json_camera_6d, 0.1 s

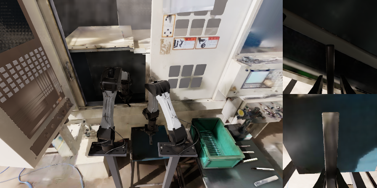R 74 323 1071, -2 79 61, 100 2 1, 16. L -124 58 1105, -2 75 66, 84 -35 42, 31. Camera 890, 0 -78 -62
{"right": {"position": [0.074, 0.323, 1.071], "rotation": [0.010, -0.611, 0.792, 1.000, 0.022, 0.005], "gripper": 0.016}, "left": {"position": [-0.124, 0.058, 1.105], "rotation": [-0.544, -0.562, 0.623, 0.839, -0.349, 0.417], "gripper": 0.031}}

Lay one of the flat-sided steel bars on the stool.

{"right": {"position": [0.067, 0.333, 1.084], "rotation": [-0.025, -0.631, 0.776, 1.000, -0.014, 0.021], "gripper": 0.000}, "left": {"position": [-0.124, 0.058, 1.105], "rotation": [-0.544, -0.562, 0.623, 0.839, -0.349, 0.418], "gripper": 0.030}}
